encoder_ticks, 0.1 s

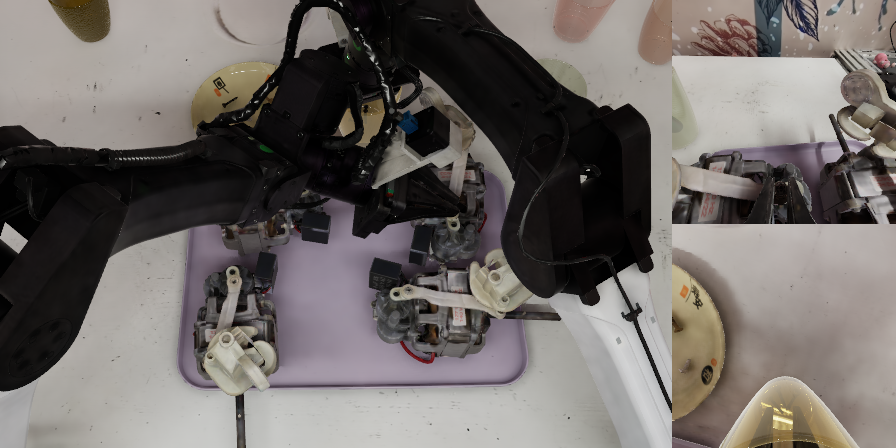R joints 30 149 142 -64 4 10, 507 -32 62, 31 10 -95, 32 -95 1, 12. L joints -38 123 77 9 55 29, 324 -118 109, -13 -92 -36, -99 12 6, 8. Camera -2 1 728, 44 -1 -90, -1 -100 0
2389,3740,3661,1325,2088,2157,12,1620,3445,2921,2152,2668,2373,8

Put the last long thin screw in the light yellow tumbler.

2391,3718,3647,1330,2091,2158,11,1620,3445,2921,2152,2669,2373,3
